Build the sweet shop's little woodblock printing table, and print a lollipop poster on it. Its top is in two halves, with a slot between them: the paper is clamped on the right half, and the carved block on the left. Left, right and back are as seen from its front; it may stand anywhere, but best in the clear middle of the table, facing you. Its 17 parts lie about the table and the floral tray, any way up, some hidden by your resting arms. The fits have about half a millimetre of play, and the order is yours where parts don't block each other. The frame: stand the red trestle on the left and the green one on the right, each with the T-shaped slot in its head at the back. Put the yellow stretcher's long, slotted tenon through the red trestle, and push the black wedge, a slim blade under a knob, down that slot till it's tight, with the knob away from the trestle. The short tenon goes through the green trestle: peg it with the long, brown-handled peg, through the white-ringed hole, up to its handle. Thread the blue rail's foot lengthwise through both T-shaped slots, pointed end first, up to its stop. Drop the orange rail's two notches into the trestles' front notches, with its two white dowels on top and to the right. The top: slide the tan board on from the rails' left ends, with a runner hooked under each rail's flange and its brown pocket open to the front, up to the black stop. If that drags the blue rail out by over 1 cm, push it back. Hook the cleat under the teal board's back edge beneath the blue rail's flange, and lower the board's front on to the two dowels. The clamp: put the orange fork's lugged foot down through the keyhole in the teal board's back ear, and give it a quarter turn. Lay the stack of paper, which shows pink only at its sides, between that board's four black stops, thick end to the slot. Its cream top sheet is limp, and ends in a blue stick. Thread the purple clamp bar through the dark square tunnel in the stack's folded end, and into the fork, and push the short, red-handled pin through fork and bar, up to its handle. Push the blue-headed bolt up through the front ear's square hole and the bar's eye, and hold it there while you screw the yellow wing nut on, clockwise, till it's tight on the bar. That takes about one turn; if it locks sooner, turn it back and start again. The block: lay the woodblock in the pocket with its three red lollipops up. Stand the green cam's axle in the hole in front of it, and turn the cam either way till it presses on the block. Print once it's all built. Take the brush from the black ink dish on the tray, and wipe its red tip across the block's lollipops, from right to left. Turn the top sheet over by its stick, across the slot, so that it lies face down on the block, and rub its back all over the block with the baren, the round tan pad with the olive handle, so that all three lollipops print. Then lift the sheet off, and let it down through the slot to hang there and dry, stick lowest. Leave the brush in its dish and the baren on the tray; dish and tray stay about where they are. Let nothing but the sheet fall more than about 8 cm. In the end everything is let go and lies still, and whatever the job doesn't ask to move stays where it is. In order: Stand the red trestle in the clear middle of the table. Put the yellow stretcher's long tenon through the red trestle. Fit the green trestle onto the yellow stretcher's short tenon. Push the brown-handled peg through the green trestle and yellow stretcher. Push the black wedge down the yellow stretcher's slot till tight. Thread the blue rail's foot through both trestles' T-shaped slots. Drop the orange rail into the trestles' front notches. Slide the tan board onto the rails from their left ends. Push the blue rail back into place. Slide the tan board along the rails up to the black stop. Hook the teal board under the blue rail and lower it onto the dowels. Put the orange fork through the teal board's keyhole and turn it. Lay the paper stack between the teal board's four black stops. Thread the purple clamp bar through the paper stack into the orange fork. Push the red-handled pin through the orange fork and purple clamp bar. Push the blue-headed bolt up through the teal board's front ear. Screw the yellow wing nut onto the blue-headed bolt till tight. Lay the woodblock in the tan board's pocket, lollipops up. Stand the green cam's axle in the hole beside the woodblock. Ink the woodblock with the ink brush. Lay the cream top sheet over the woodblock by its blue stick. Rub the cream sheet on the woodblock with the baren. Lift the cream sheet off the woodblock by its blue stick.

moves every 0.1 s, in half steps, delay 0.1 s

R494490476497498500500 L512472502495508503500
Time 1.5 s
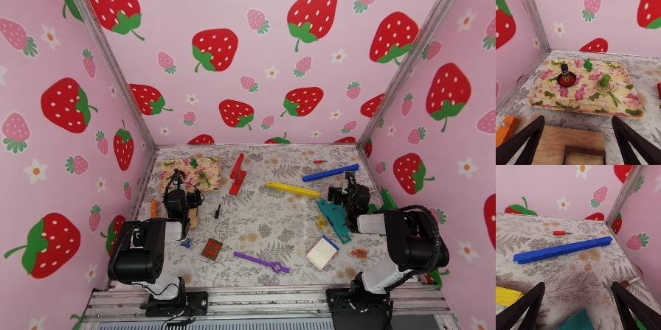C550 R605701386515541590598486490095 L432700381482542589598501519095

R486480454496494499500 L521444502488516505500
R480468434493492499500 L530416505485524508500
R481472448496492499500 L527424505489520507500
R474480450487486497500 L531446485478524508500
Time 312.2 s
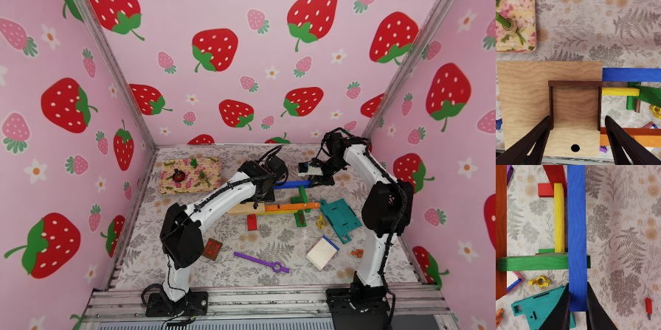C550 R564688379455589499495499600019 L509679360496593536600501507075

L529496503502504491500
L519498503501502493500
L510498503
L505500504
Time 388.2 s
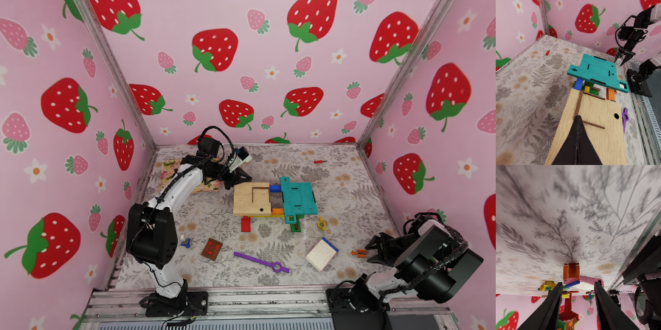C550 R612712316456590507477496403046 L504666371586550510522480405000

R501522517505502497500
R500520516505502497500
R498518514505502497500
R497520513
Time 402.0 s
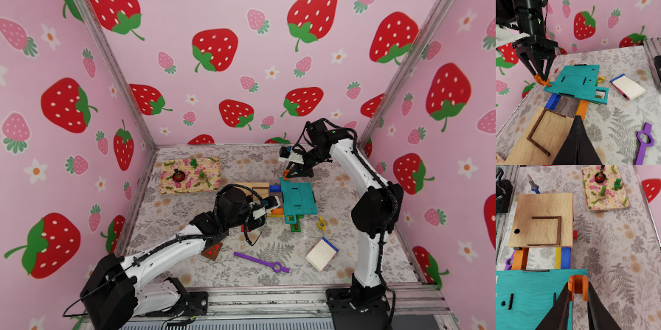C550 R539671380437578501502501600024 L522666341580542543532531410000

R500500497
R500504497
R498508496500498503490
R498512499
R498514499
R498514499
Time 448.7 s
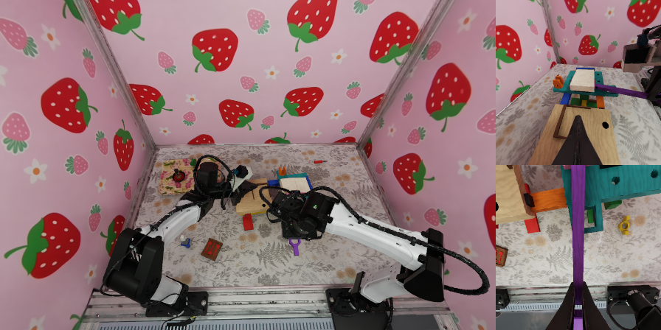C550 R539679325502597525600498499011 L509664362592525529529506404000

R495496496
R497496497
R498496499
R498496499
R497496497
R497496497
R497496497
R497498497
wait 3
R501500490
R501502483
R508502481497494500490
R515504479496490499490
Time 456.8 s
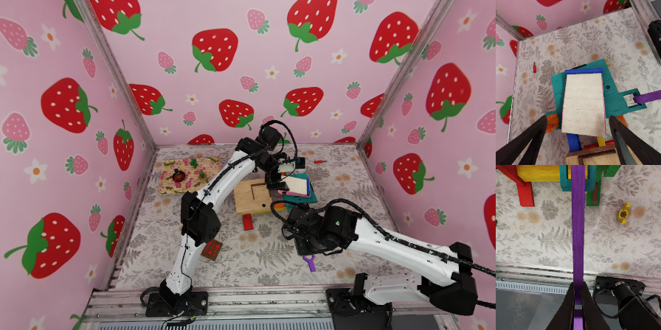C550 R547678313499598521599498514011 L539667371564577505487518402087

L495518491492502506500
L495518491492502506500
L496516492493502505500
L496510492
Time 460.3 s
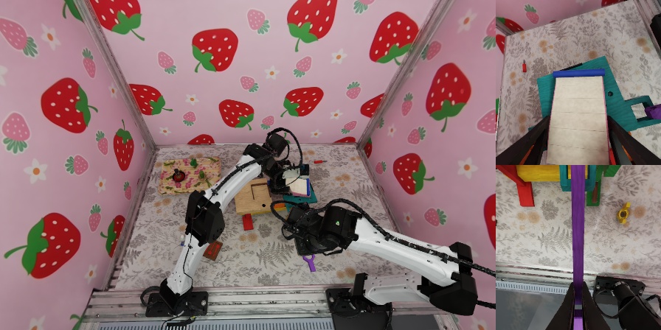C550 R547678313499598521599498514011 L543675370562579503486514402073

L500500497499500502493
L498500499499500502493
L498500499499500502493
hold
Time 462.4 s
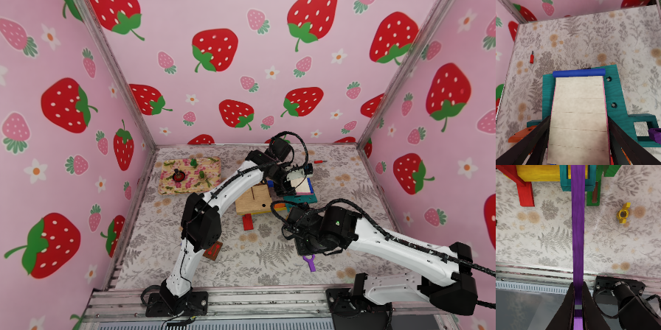C550 R547678313499598521599498514011 L545675369559579515506514401073

L500494497500482497490
L497496497501488498490
L497496500501492498504
L497494500
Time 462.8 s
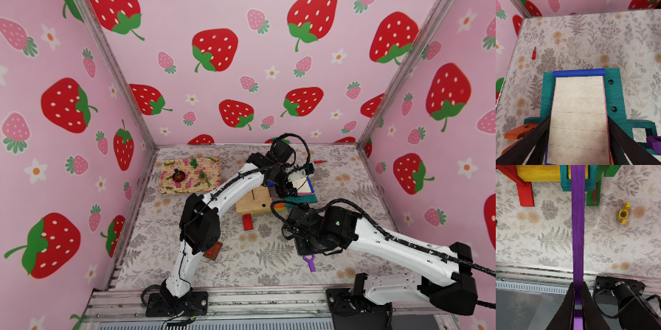C550 R547678313499598521599498514011 L546676369558579518513513402073

L497490500504498498490
L497490500
L497490500504498498504
L497490500
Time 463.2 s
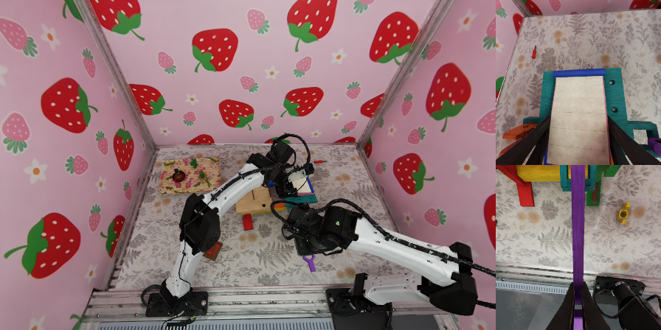C550 R547678313499598521599498514011 L546676369558579519513513402073

L497490500503498497490
L497490500
L497490500501498498504
L497490500
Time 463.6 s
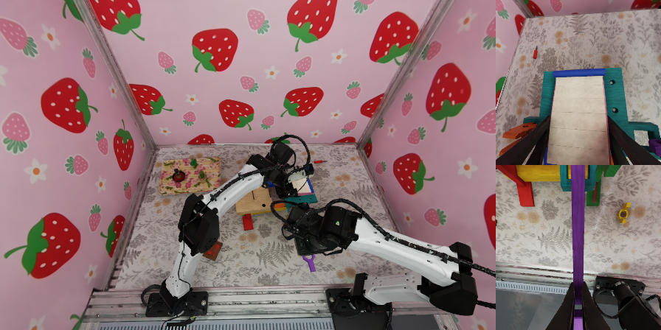C550 R547678313499598521599498514011 L546676369558579520514514402073

L498490499501500498490
L498490499
L498490499501500498504
L498494499
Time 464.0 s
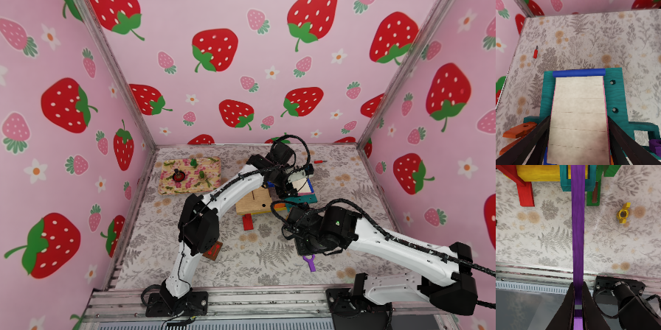C550 R547678313499598521599498514011 L546676369558579520514514402073

L500498500501500498490
L500498500501500498515
L500498500501502498515
L502496501501502498511
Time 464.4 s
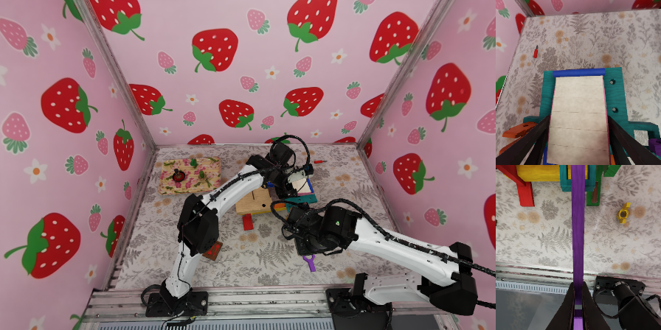C550 R547678313499598521599498514011 L545677369558579520515514402087

L503494500
L503494503
L503492503
L503492503
L504494501
L504492501
L504494501
L504494501
L504494501
L504494501
L504494501
L503496500
L503496500
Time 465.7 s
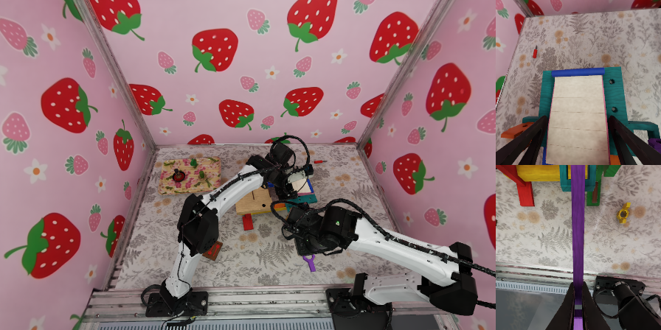C550 R547678313499598521599498514011 L545676369558579520514514402087

hold
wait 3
L481478497
L461456493
L453438487
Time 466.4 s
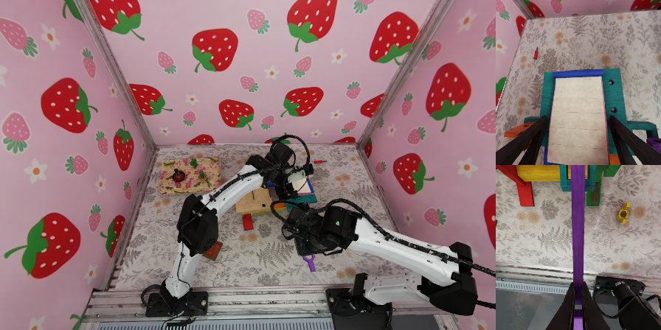C550 R547678313499598521599498514011 L545674368559578520513515402087

L449428486
L440442494500504500500
L430462496503508500500
L415482499508516499500
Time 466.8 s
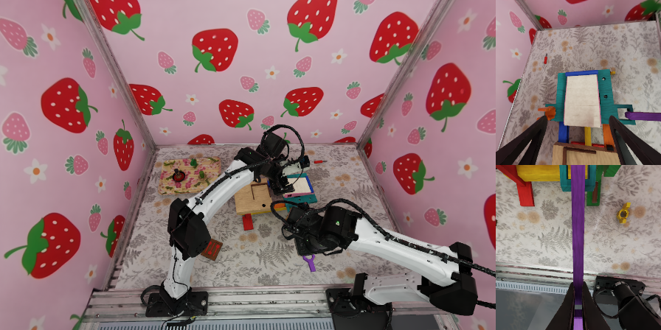C550 R547678313499598521599498514011 L537660368563574523513519403087

L409492502513522498500
L439504501510520498500
L448504503518524494500
L448506500525530492500
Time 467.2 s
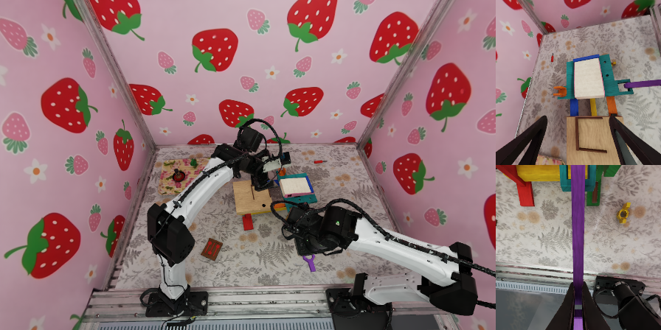C550 R547678313499598521599498514011 L524656369566571524507526404087

L439514495530534489460
L435510503537534487460
L443520502540534487462
L459528499537534490482
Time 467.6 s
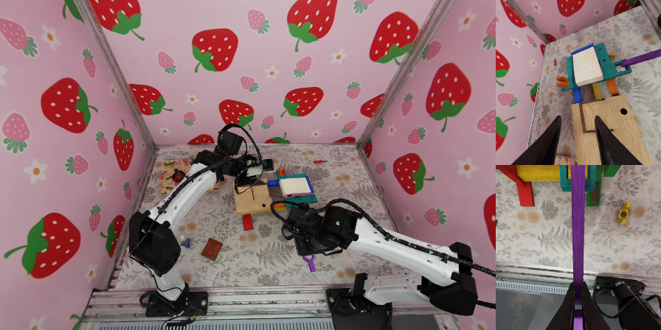C550 R547678313499598521599498514011 L512658368573564525496541409039

L470534498531530492491
L479534498524524494500
L485532496519520495500
L487528494514516496500
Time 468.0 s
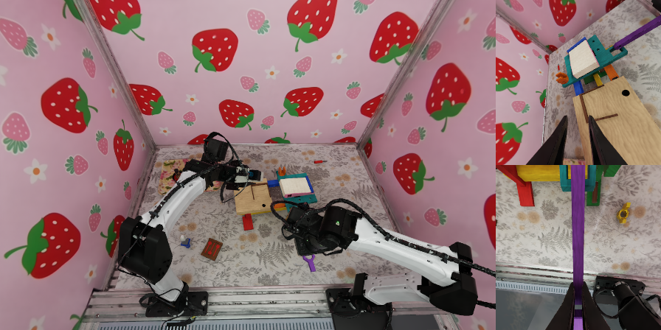C550 R547678313499598521599498514011 L507662368578558525487553416030

L488526495510512498500
L488526495507508498500
L488528495504506498500
L487528494501506498500
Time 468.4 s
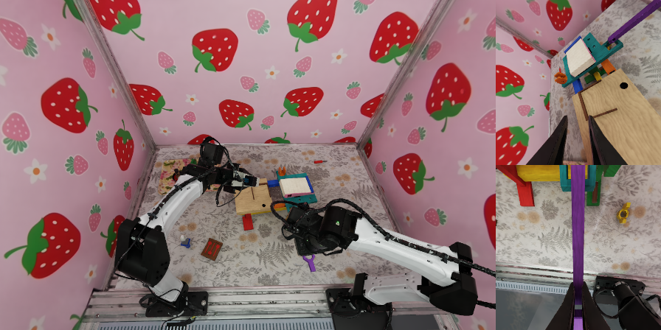C550 R547678313499598521599498514011 L505664367579555525483559421030

L485528496501506498500
L488526495
L494524495
L497520495
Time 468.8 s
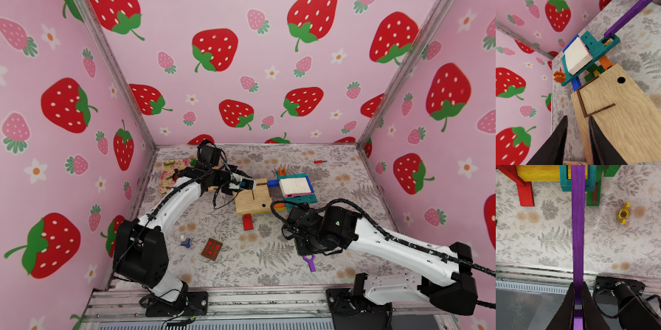C550 R547678313499598521599498514011 L504666367580554525482562424030

L497520495494502500500
L497520495492502501500
L497520495492500501500
L497520495492500501500
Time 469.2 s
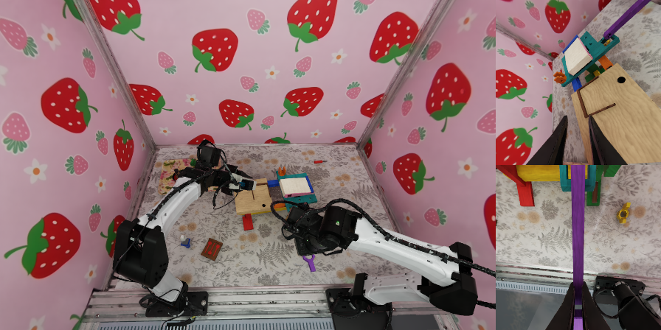C550 R547678313499598521599498514011 L504665367581553525482563424030

L497520495492500501500
L498514499494500500500
L500508500
L500508500
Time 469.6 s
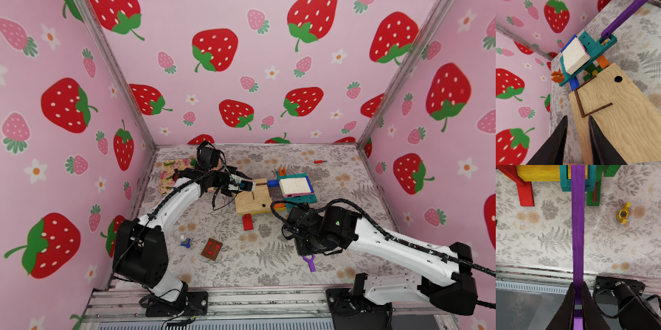C550 R547678313499598521599498514011 L503667366581554524482562423030

L500508500
L500508500
L500508500
L500506500
L500504500
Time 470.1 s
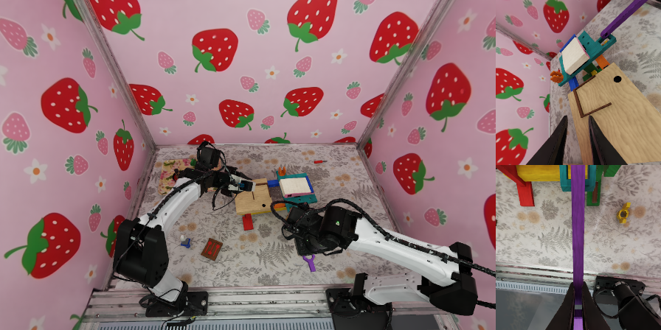C550 R547678313499598521599498514011 L503667366581554523482561423030

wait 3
R498500509
R496500520
R495500527500500503490
R493500533
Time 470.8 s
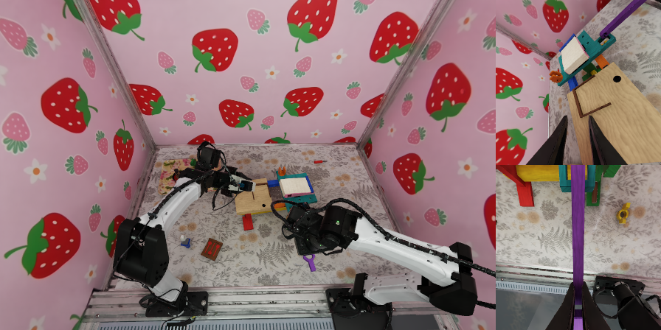C550 R548678314499598521599498513011 L503668366581554523481560423030

R487500534
R484500534
R482496527
R484494526502496504490
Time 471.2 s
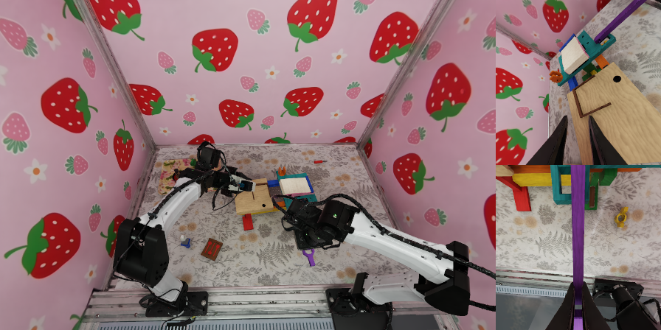C550 R548679318500598520599498513011 L503668366581554523481560423030

R485494524502496504490
R485494524
R485494521
R485494521
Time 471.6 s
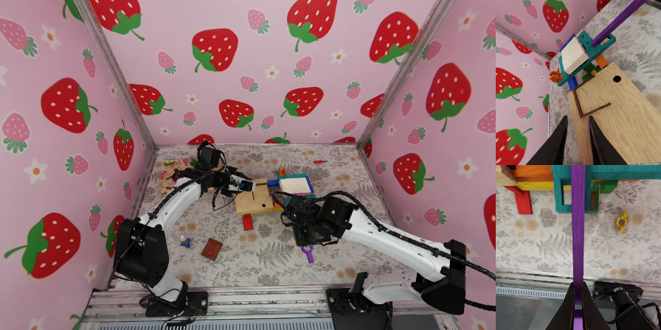C550 R547679320499598520599498514011 L503668366581554523482560422030

R486494520
R488494521
R487494518
R487494518
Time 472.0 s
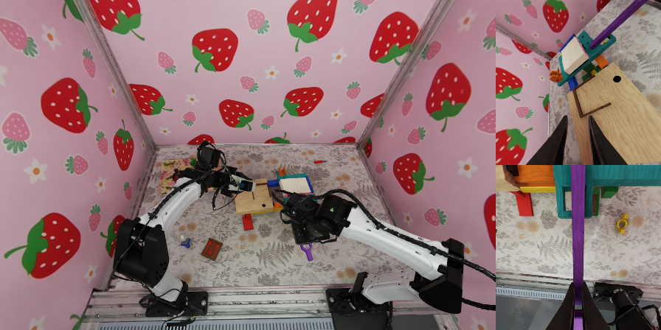C550 R547679321499598520599498514011 L503668366581554523482560422030

R487494515
R487494515
R488494514
R488494514
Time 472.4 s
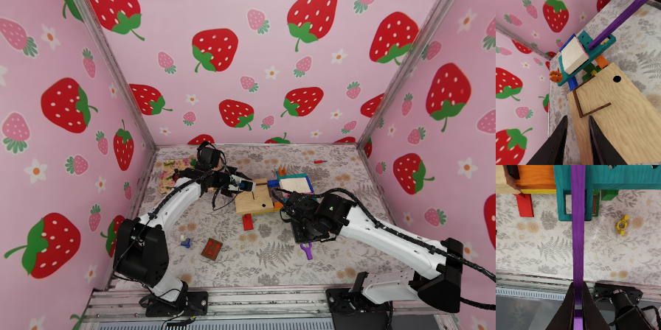C550 R547679322499598520599498515011 L503668366581554523482560422030

R490494512
R488494511
R489496509
R493498505
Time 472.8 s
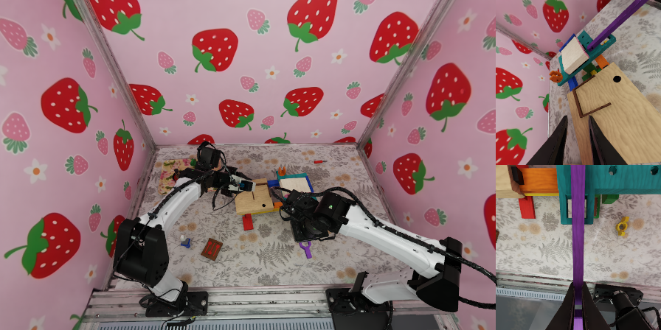C550 R545678323498598520599499515011 L503668366581554523482560422030

hold
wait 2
R502498501
R502498504
R502498504
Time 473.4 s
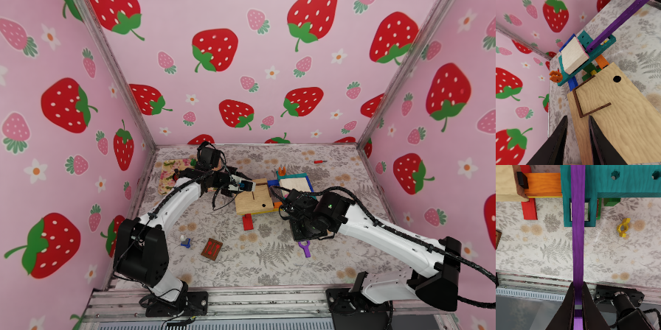C550 R545678324497598521599499515011 L503668366581554523482560422030

R500500506
R500500506
R500500506
hold
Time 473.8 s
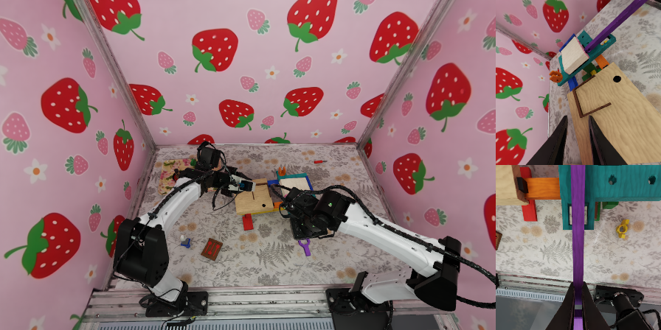C550 R545678325498598521599499514011 L503668366581554523482560422030

hold
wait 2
R499502502
R499502504
R498502506
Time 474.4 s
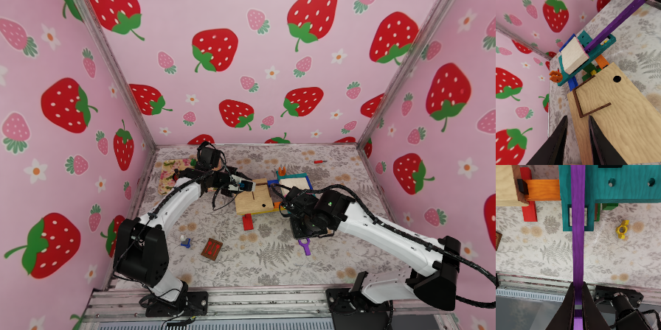C550 R545678325498598521599499515011 L503668366581554523482560422030

R498500506
R498500506
R498500506
R499500507
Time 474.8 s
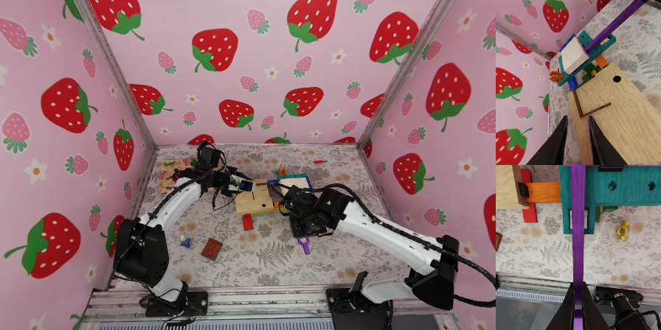C550 R545678326498598521599499515011 L503668366581554523482560422030

R500502506
R500502503
hold
hold
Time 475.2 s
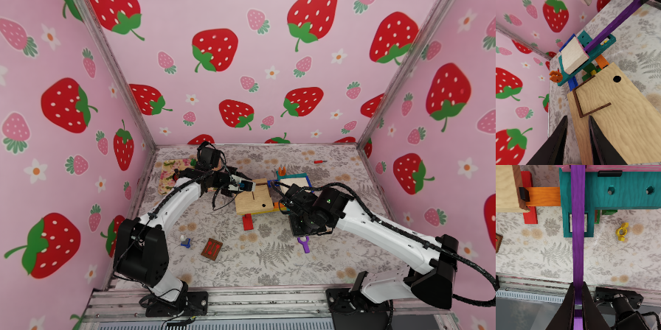C550 R545678327497598521599499515011 L503668366581554523482560422030

hold
R499502504
R499502507
R498502512
R498502512
R498502512
R499502510
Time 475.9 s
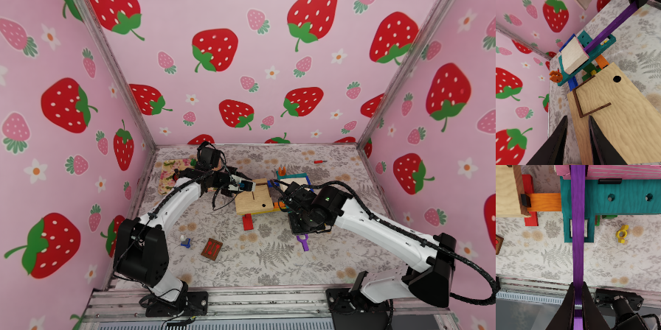C550 R544678329497598521599500515011 L503668366581554523482560422030

R499502510
R498502512
R498502512
R498502512
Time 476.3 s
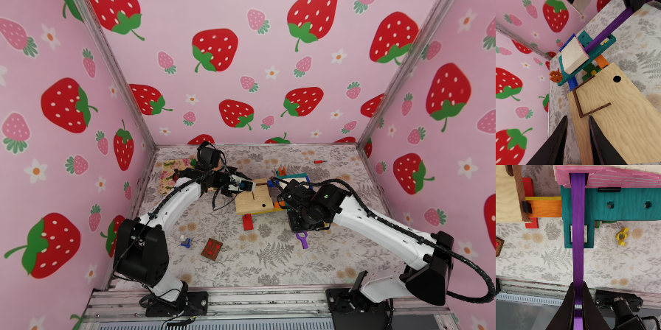C550 R544678331497598521599499514011 L503668366581554523482560422030

R499502510
R499502510
R498502512
R498502512
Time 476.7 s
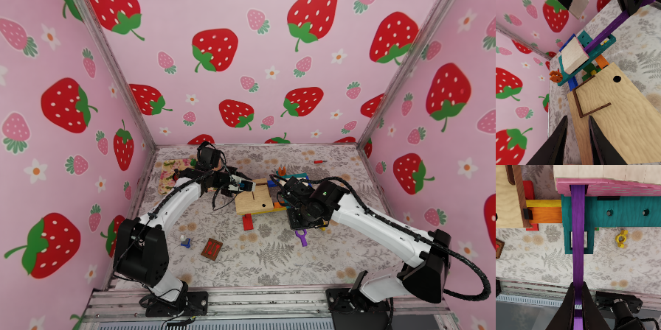C550 R544678333497598521599499515011 L503668366581554523482560422030

R499502507
hold
hold
hold
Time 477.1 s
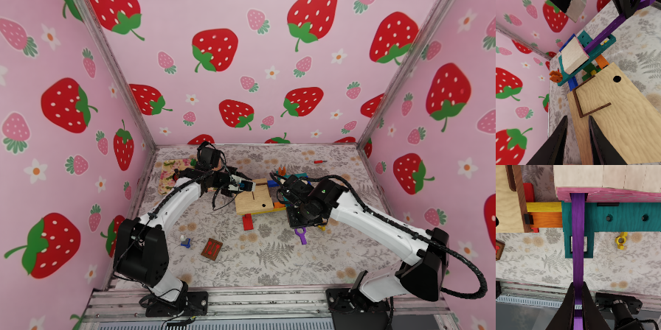C550 R544678334497598521599499515011 L503668366581554523482560422030

R499502504
R498502509
R498502512
R497502513
R498502514
R498502514
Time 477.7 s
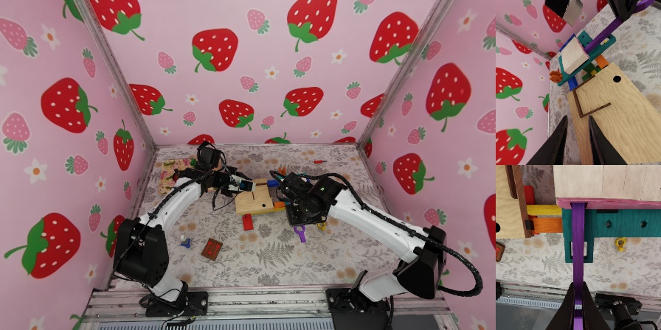C550 R543678336498598521599499514011 L503668366581554523482560422030

R500502513
R498502512
R498502512
R497502513
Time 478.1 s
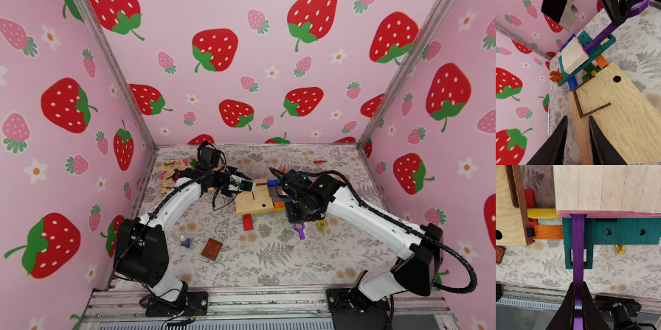C550 R543678338497598521599499515011 L503668366581554523482560422030

R498502514
R498502514
R498502514
R498502512
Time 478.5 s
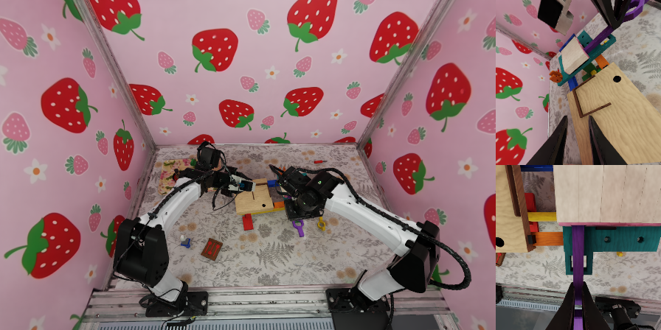C550 R543678341497598521599499515011 L503668366581554523482560422030

R498502514
R498502514
R498502514
R498502514
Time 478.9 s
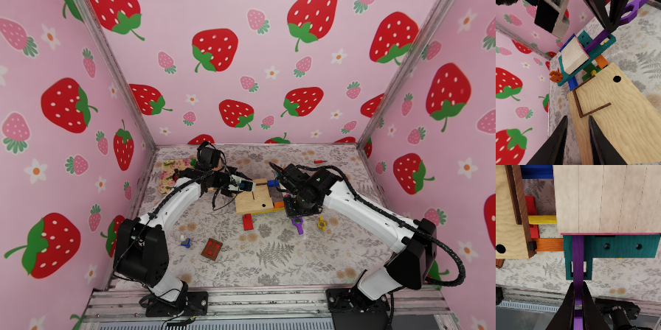C550 R542678343497598521599499515011 L503668366581554523482560422030

R498502509
R499502504
hold
hold
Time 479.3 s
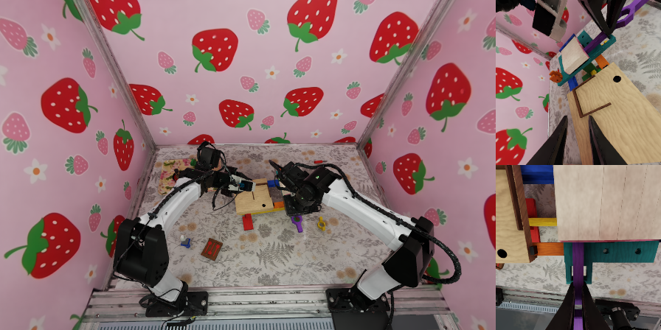C550 R542678344497598521599499515011 L503668366581554523482560422030

R499502504
R499502510
R498502514
R498502514
R498502514
R498502514
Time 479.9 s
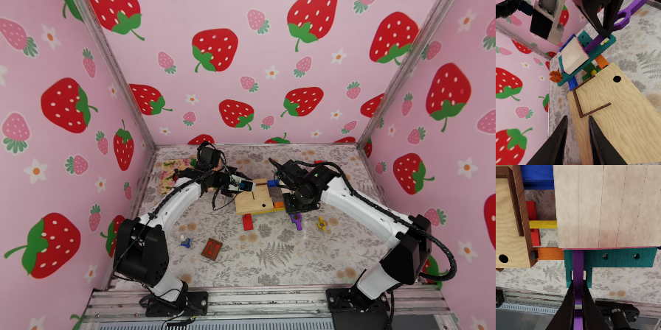C550 R542678346497598521599499515011 L503668366581554523482560422030

R498502514
R498502514
R500502513
R498502514
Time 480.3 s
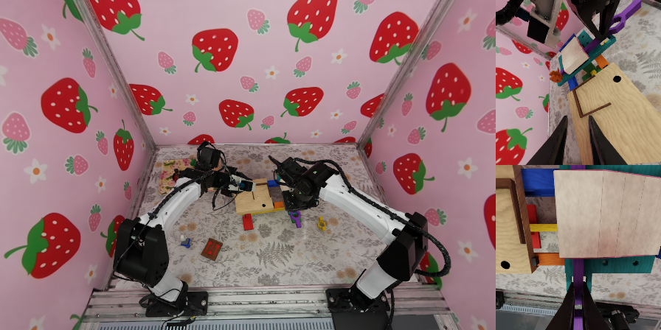C550 R542678349497598521599500515011 L503668366581554523482560422030

R498502514
R498502514
R501502508
R502502504
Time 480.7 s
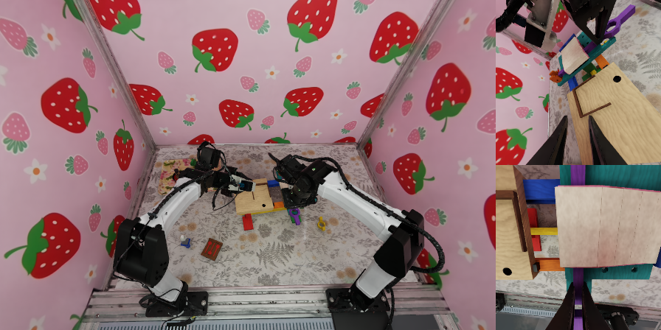C550 R541678351497598521599500515011 L503668366581554523482560422030

hold
hold
R502502501
R502502504
R500502506
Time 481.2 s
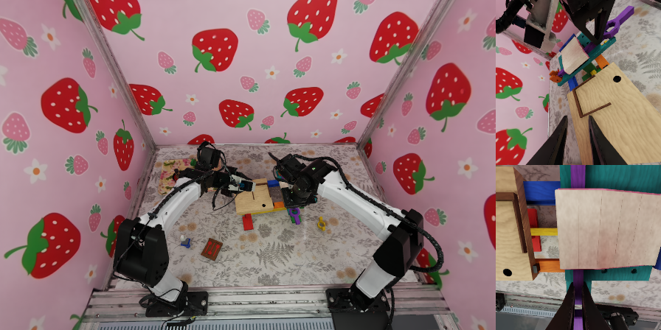C550 R541678351497598521599500515011 L503668366581554523482560422030

R500502506
R502502504
R502502504
R502502504
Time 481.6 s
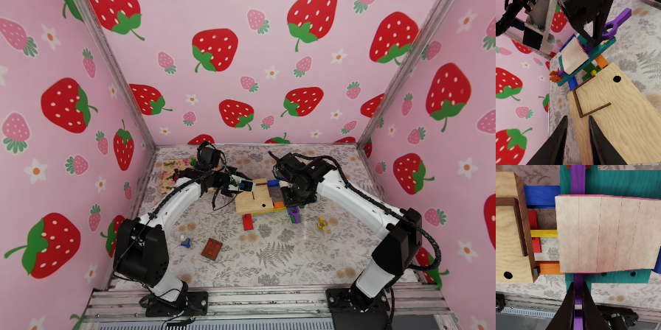C550 R541678352497598521599500515011 L503668366581554523482560422030

R500502506
R500502506
R500502506
hold
